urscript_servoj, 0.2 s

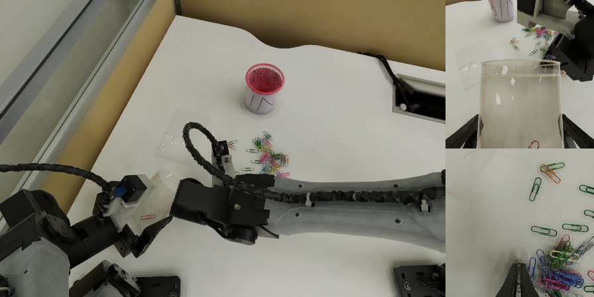R joints 75 129 93 -42 28 63, 199 122 18, 49 6 -87, 14 -99 1, 7. L joints 40 50 18 -58 57 91, 159 259 84, 55 -64 -54, -77 -64 -2, 83. Camera 25 143 592, 44 -4 -90, -4 -100 2
servoj([1.3042, 2.2575, 1.6310, -0.7268, 0.4807, 1.1071]) # right
rq_move(237) # right
servoj([0.7021, 0.8645, 0.3057, -1.0070, 0.9995, 1.5830]) # left
rq_move(28) # left

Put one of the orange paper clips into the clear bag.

servoj([1.2717, 2.0567, 1.4871, -0.5973, 0.3868, 0.9157]) # right
rq_move(247) # right
rq_move(38) # left
